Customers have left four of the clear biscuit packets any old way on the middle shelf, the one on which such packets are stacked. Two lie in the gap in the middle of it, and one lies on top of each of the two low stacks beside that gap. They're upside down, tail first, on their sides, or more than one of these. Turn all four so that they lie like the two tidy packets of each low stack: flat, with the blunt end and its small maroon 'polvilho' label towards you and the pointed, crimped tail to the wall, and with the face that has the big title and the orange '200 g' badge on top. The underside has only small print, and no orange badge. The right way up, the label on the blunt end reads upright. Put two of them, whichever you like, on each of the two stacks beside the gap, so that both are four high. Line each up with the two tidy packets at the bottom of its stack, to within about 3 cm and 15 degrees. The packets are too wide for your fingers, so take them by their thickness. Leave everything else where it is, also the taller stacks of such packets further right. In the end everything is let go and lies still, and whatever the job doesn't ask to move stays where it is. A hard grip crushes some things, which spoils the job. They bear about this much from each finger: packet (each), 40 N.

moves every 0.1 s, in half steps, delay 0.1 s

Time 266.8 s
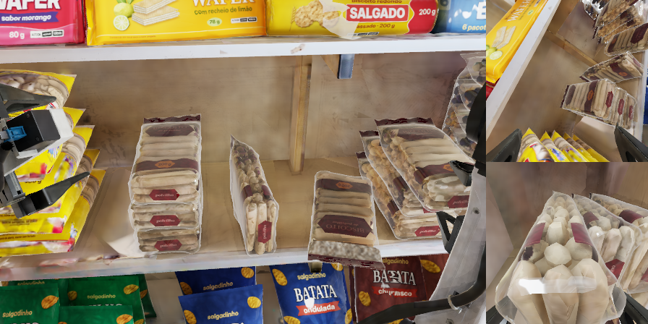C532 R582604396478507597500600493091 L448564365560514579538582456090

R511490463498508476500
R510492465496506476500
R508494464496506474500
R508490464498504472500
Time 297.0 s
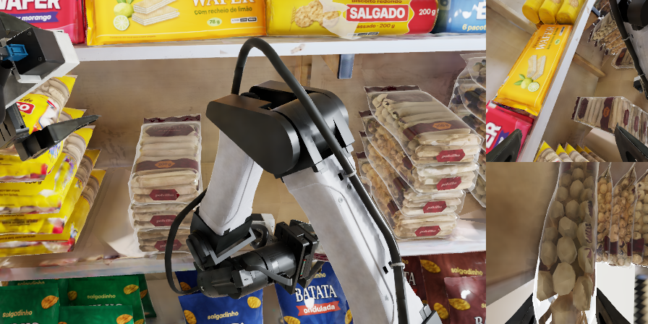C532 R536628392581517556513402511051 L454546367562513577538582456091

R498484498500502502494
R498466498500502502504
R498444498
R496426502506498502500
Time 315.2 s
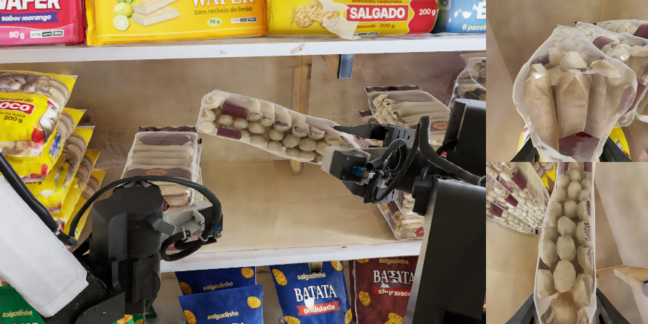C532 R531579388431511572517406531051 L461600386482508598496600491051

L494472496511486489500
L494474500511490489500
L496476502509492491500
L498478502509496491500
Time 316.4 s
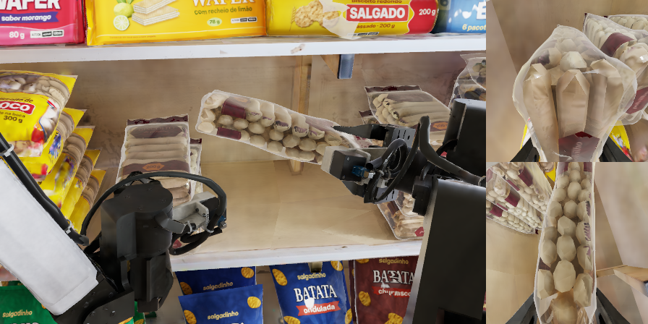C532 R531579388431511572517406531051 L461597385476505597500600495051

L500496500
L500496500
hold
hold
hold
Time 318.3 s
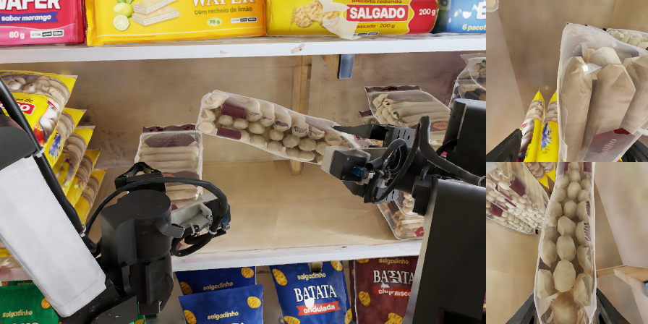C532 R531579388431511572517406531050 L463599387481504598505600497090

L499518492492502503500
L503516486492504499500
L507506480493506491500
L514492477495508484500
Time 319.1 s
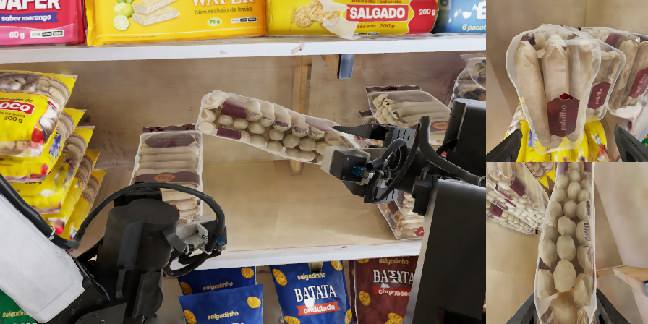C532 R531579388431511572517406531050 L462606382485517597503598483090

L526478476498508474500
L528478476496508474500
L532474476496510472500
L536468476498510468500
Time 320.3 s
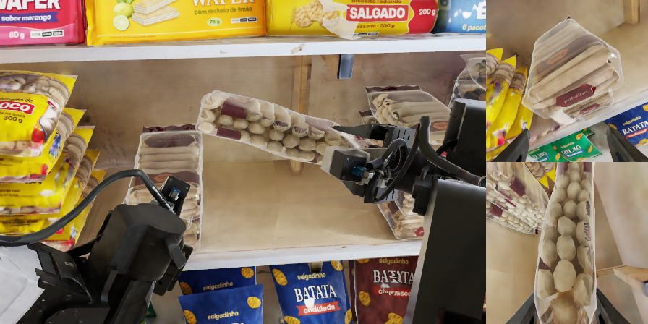C532 R531579388431511572517406531050 L466606374495528596592539493074

L509476547505488450500
L506478555504494468500
L511480541503498480500
L512482537503502486500
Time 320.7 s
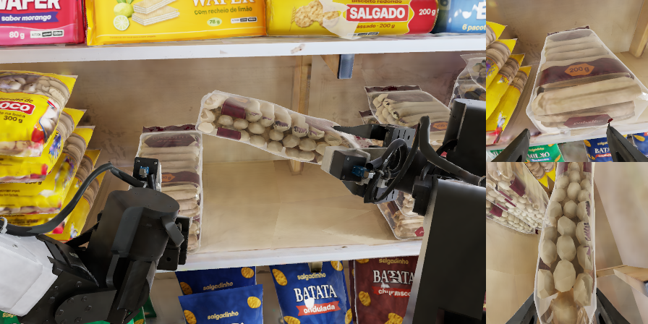C532 R531579388431511572517406531050 L465605380494528596599512503074

L512480537505502488500
L507478541505500488500
L510478531505500492500
L510478527505500492500
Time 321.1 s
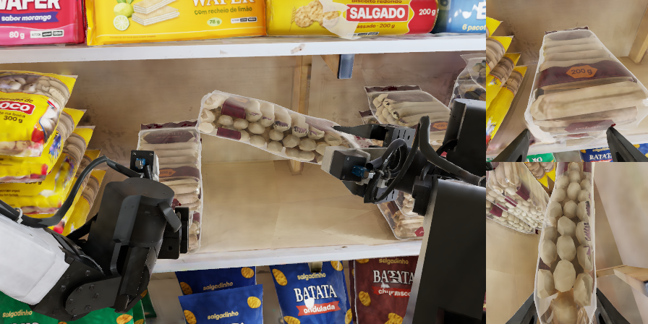C532 R531579388431511572517406531050 L465605385495529596600506503074

L510478527505500492500
L506476528505498492500
L506476528507498492500
L506476528507498492500
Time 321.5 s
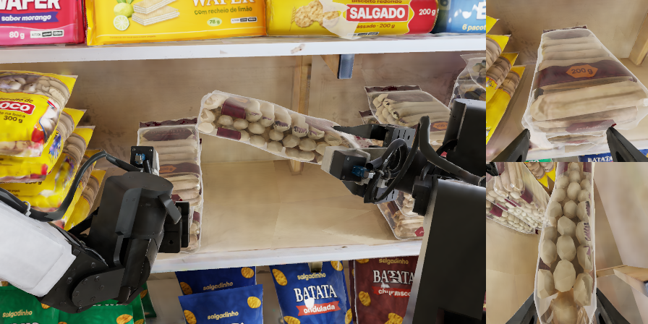C532 R531579388431511572517406531050 L465606387496529596600504503074

L506476526506498494500
L507476520504498494500
L507476516504498496500
L507476515506498496500
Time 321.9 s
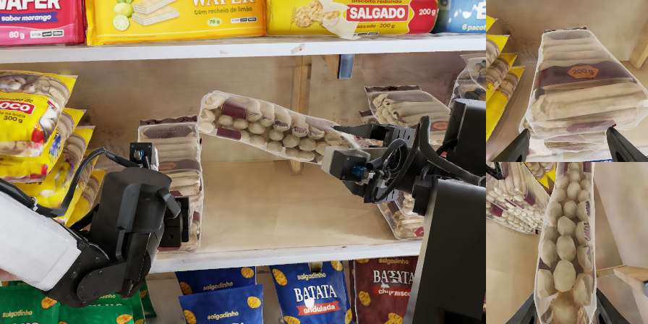C532 R531579388431511572517406531050 L465605390496529596600501503074

L507478513506498498500
L505478510
L505478510
L503480508
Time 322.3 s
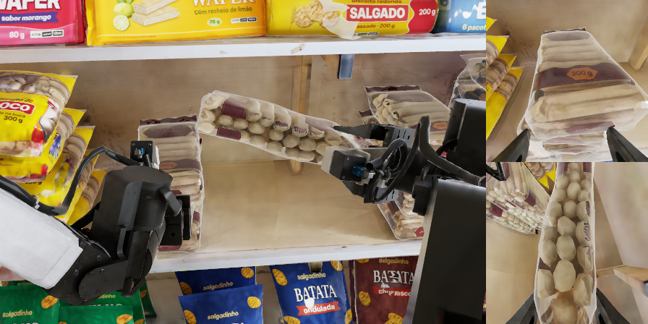C532 R531579388431511572517406531050 L466605390497528596600501503074

L502486506
L498492502
L498496502
L496498500
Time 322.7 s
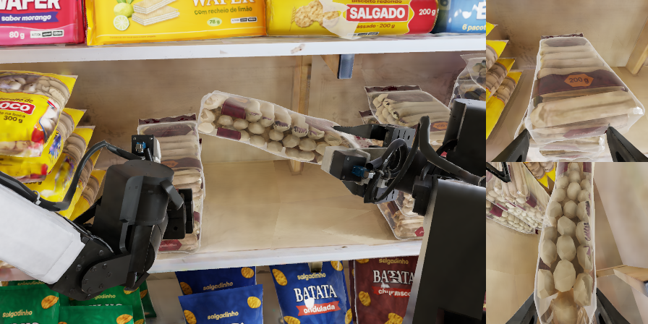C532 R531579388431511572517406531050 L467603391497527596600499503074

hold
hold
hold
hold
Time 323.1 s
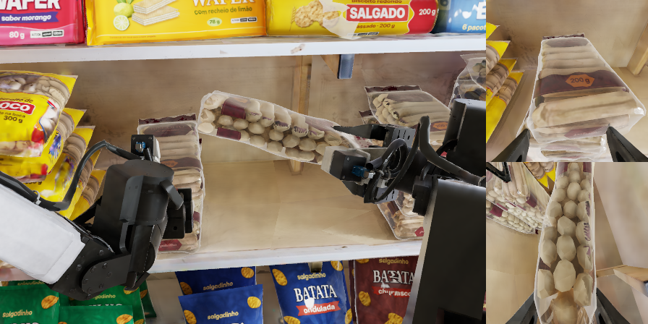C532 R531579388431511572517406531050 L466603391496527596600500504074

hold
hold
L503498478500502500517
L505494456498500498517
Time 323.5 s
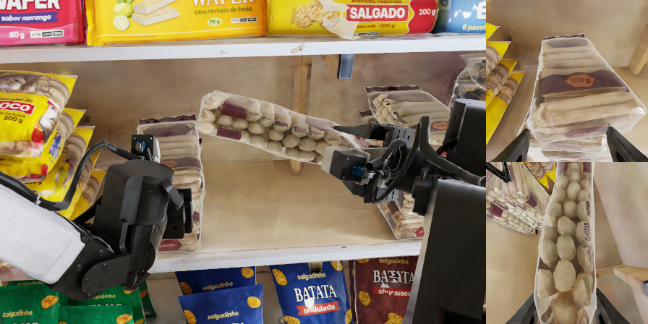C532 R531579388431511572517406531050 L466603391495527596600500505078

L493490449493504487509
L481488453490506475500
L472486462487510461500
L474494466481516455500
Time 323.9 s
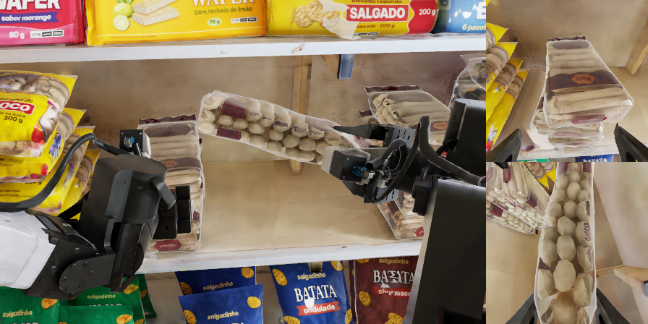C532 R531579388431511572517406531050 L464598385497529596600497504090

L480496465477522450500
L493494461475526448500
L505484458476528444500
L513472457478530440500
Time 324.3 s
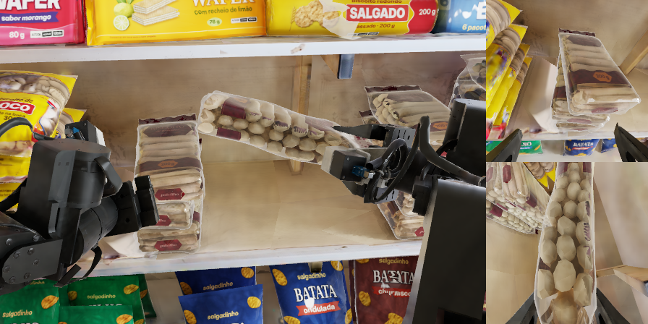C532 R531579388431511572517406531050 L454596380505539592598478504090

L519458457480528439500
L521458453480530441500
L525456452478530440500
L528458448478530442500
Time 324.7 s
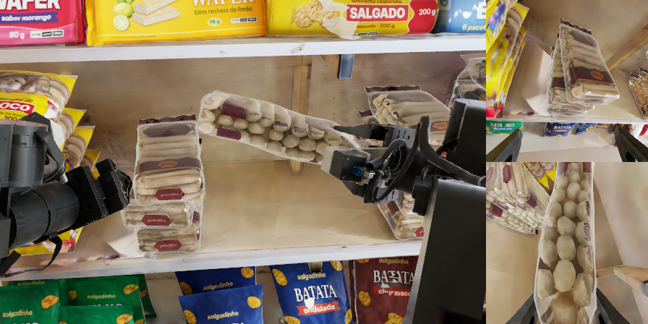C532 R531579388431511572517406531050 L450590374520545587589454503090

L534454444478530440500
L534452442480528441500
L536450442482528441500
L538448442482528441500
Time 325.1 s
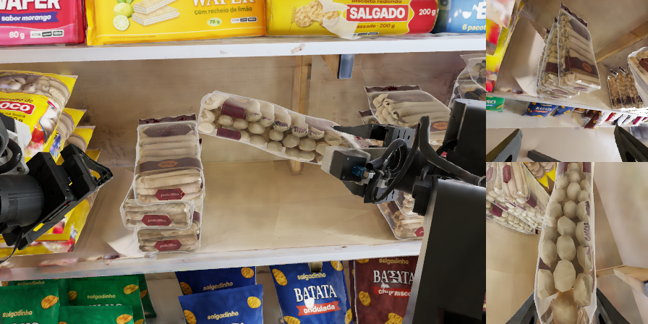C532 R531579388431511572517406531050 L448585367535549580575435507090

L540446445484528441500
L541444449486526439500
R478500493502494498500 L541448457488526439500
R455500483504488496500 L539448460492526441500
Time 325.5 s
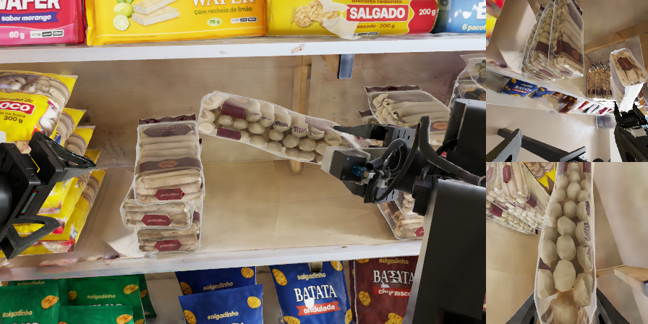C532 R531579388431511572517406530050 L448580360550547573555418515090

R432500469506480494500 L536450470496524446500
R420502463508476495500 L531450480503522452500
R422504465508478495500 L527454484505518456500
R426506465508478495500 L523456485505516458500
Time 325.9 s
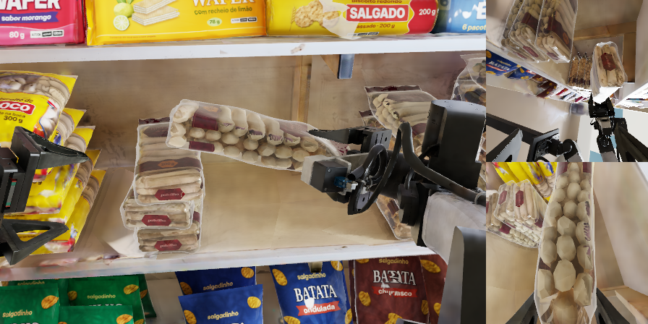C532 R520578383423510563511405528050 L450576356564540566535409521090

R434504468508482495500 L519460489505514462500
R442502470508484495500 L515460493506512466500
R453502477508488495500 L512464495508508472500
R471504488506494496500 L510466497511506479500
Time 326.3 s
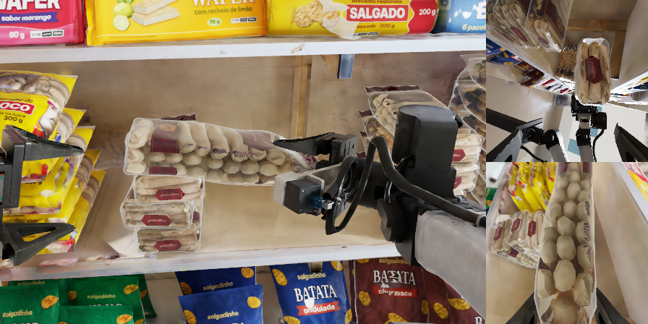C532 R509579376415509552505403525050 L451574354571532562520406526090

R477504490504496496500 L510472497511506483500
R477502490504496498500 L510476499509506487500
R477500488506496498500 L508478499509504489500
R481502491504496498500 L508478499507504488500
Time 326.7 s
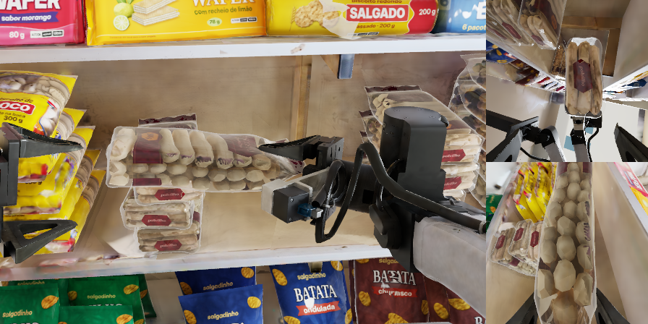C532 R504579374413509549503403523050 L452573354573529562517405524090

R482500493504498498500 L508478499507504488500
R482498493504498498500 L508482499507502490500
R482498493504496498500 L506488498505502492500
R484500493 L504494498500502494500
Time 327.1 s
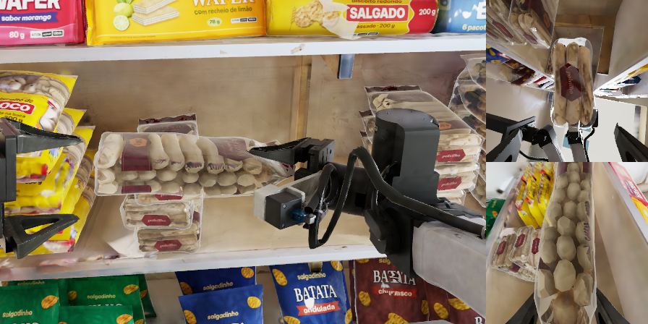C532 R502579372412509546502403522050 L452571354575525562515403520090

R490502495
R494500500
hold
R496502502
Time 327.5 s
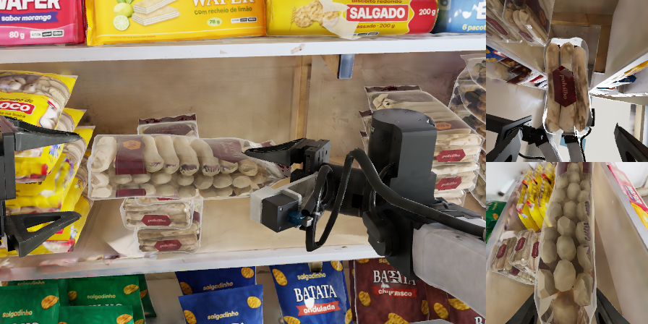C532 R500579371411509545501402522050 L453570354576523562513403520090

R496502500
hold
hold
hold
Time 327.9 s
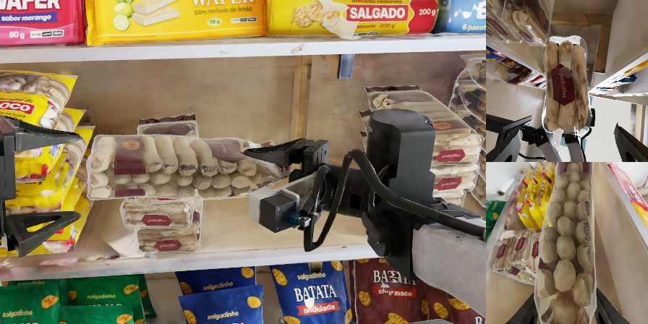C532 R500579371411509545501402522050 L453570354576523562513403520090

hold
hold
hold
hold
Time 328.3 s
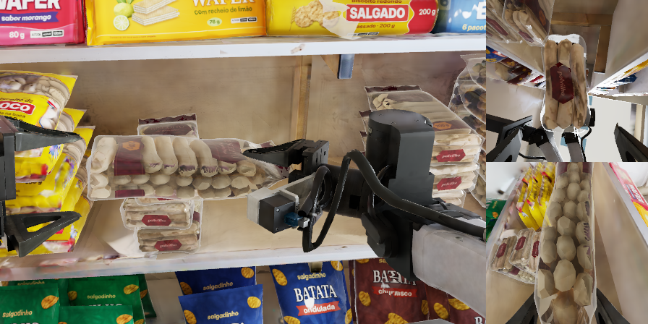C532 R500579371412509546501402521050 L453570354576523561513403520090

L509506513496502500500
L520510527494504498500
L534522530477502486500
L542532529460496475500
L540538533456490475500
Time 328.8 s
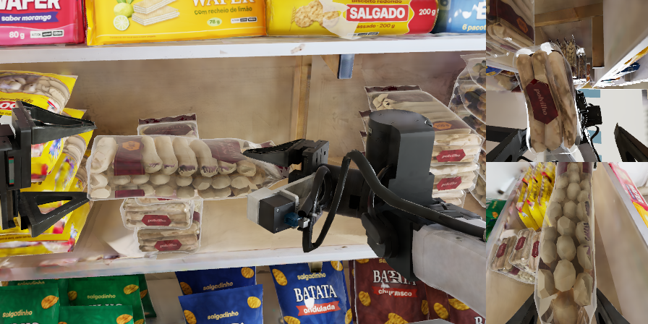C532 R500579371412509546501402521050 L456568359579520559521402504090

L536540532459486479500
L522534526465484486494
L509532523471482490494
L497524518480484495487
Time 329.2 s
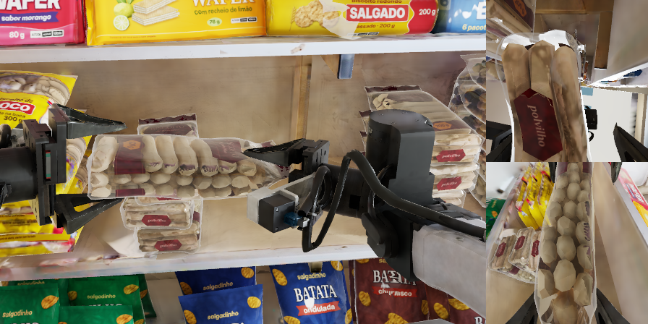C532 R500579372412509546501402521050 L463570363581520556514402516087

L495522514486488497487
L493520510490490497487
L495516508494492500487
L496512506496494500487
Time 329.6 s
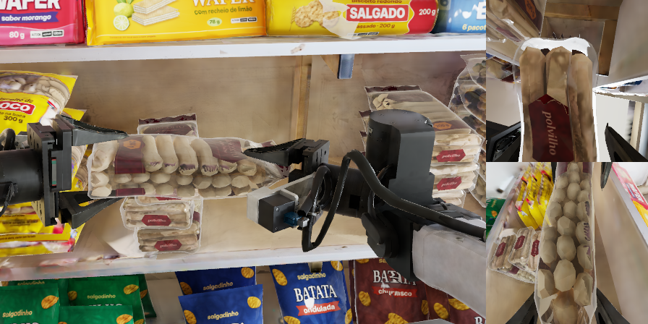C532 R500579372412509547501402521050 L463572364579522557512403522068

L498508506498494500487
L498504504498496500487
R498502496 L498500502500496500487
R498500496 L498498502500498500487
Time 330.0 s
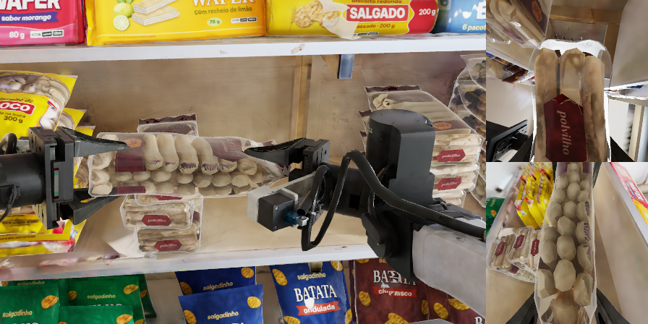C532 R500579372412509547501402521050 L463573364578523558511403523053

R498500496 L500500500500498500487
R498500496 L500500500500500500494
R498500496 L500500500500500500494
R498500496502496500540 L500498500500500500494
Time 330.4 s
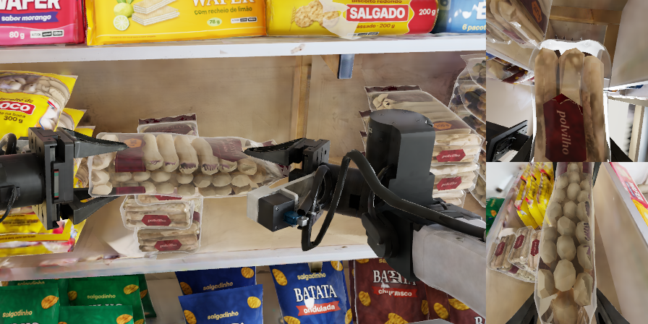C532 R500579372412509547501402521050 L463573364578523559511403523052

R498500496502496500540 L500498500500500500504
R502500502500502500524
R507502513498508500500 L502496496
R507502515498510500500 L504496496
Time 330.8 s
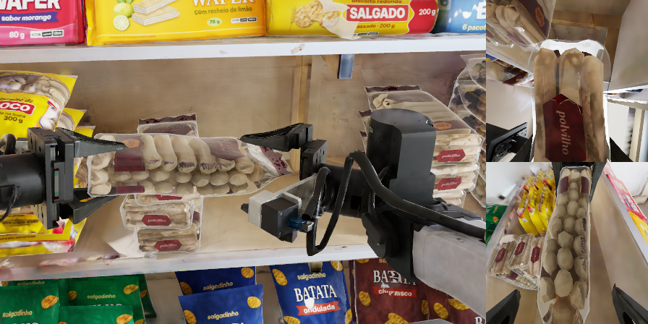C532 R499578369409508542500402519091 L462574365576524560511404524052

R507504515498510500500 L504496496
R507504513498508500500 L504496496
R505504510498508500500 L504496496
R520502499 L502496496
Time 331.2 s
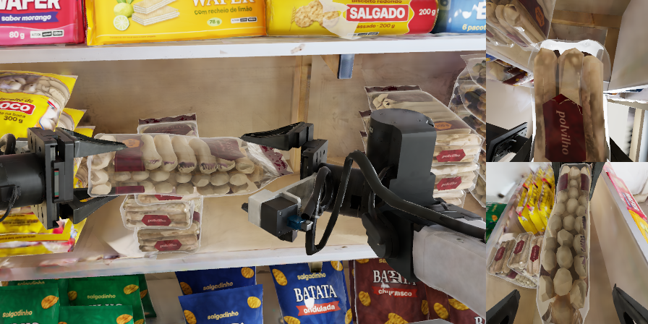C532 R499578370410508543501402519091 L462574365576524560511404524052

R535502490 L502496498
R550500475
R553496459502492498500
R536502476496494496500
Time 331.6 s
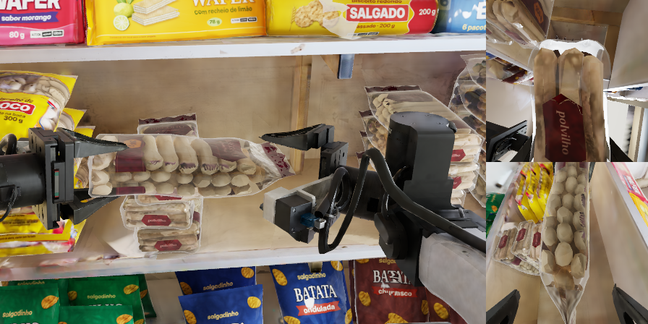C532 R507580371414510551502403524091 L463574365577523559511404524052

R516496499498496494500
R513484517498506494500
R522490528490520493500
R546490537492528495500
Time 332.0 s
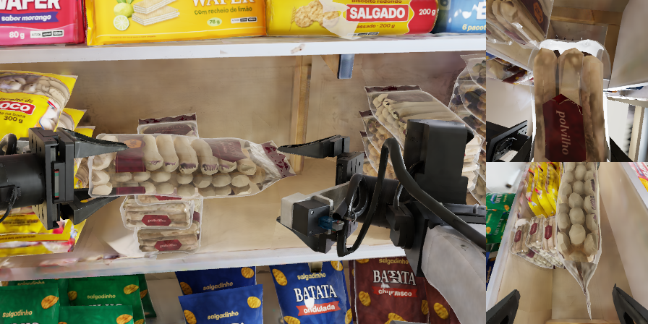C532 R512583370416517552501405532091 L463574365577523559511404524052

R567488545496532498500
R564488538498526500500
R556486530500520500500 L499492508504484502500
R555482524502516502500 L501488516508470505500
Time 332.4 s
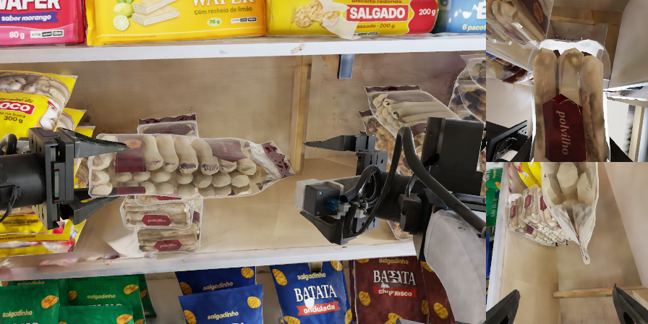C532 R522585377428521566507408538091 L463574365577523559511403524052

R535478514504508502500 L498488532510454503500
R512478503 L489496547506444498500
R496474498508492501500 L478516565500434496500
R494474498508492499500 L471530574496428494500
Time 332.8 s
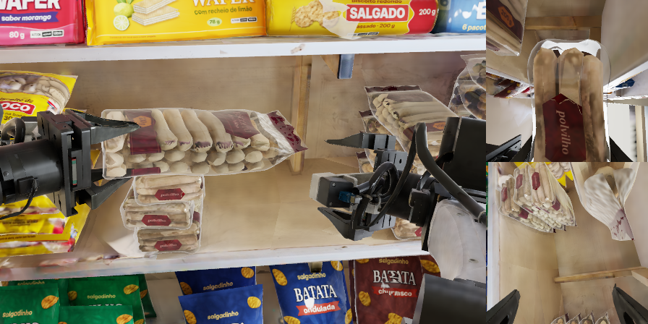C532 R528586380433522571511409539091 L468566366571516569511401511052

R494474498508492499500 L465534578498424496500
R494474498508492499500 L461538578498422496500
R496482498506494500500 L457540571500422496500
R498490498 L456540565502422496500
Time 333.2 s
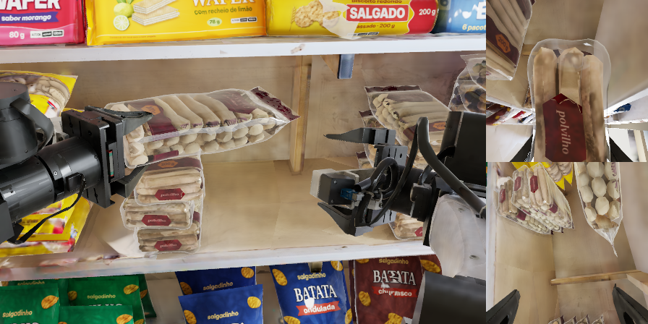C532 R528583380432521570510407537091 L470567375553511584506401509052

R498496498 L456542555502422496500
L455544547502422498500
L452544535502422498500
L450546527502422498500
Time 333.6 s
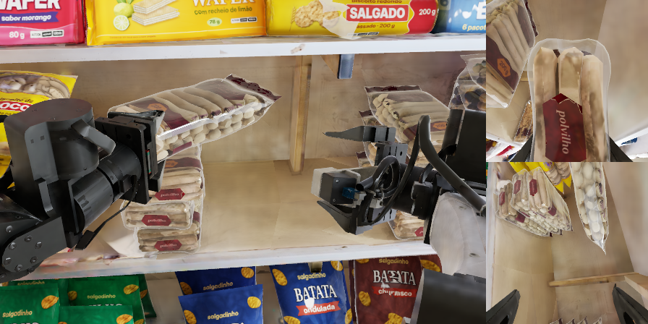C532 R527583380431520569510407536091 L472571383528506596502400506052

L449550517502426500500
L449554509500432500500
L448548501500442502500
L452542495498450502500
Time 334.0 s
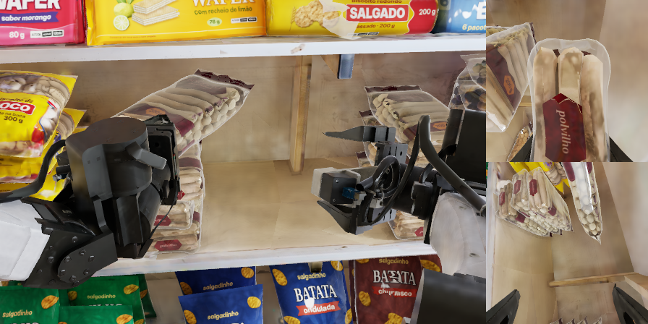C532 R527583380431520569510407536091 L471575387502502600499400502052

L456538491498456502500
L463536489498462502500
L467532490500464502500
L471530490500466502500
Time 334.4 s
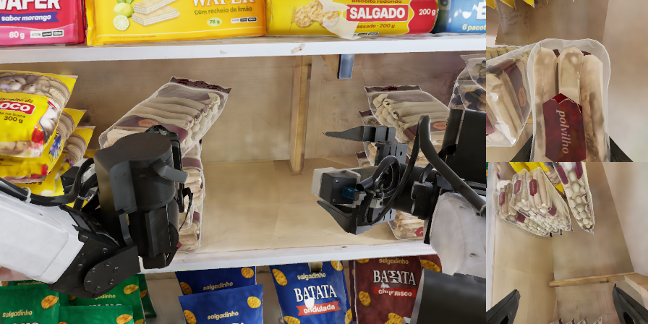C532 R527583380431520569510407536091 L469579387486501599498400500052

L473526490498472504500
L475518488498478504500
L477506488500484500500
L481504491500488500500
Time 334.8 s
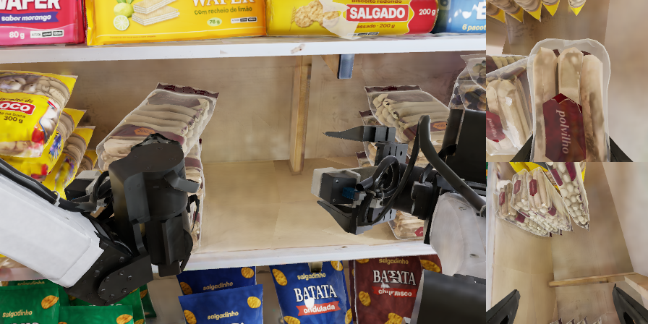C532 R527583380431520569510407536091 L468581387477500597499400500052

L483506491498488502500
L483506491498490502500
L484506493500492502500
L488506495
